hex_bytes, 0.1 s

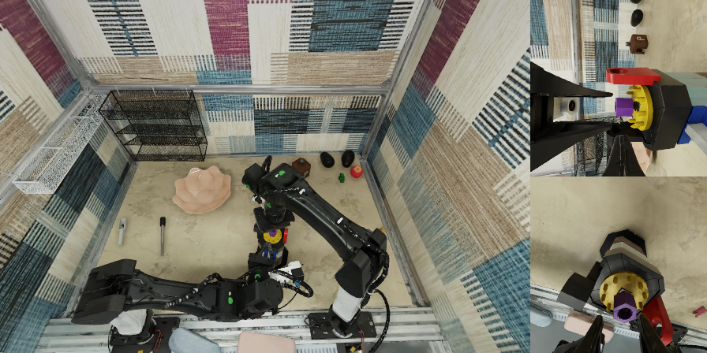R 13 675 359, -5 100 5, 95 3 30, 33. L -2 691 309, 22 18 96, 1 98 -18, 0. Camera 893, -1 77 64, 100 1 0

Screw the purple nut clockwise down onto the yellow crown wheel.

800800800800800800A328058158447FA815804FFF
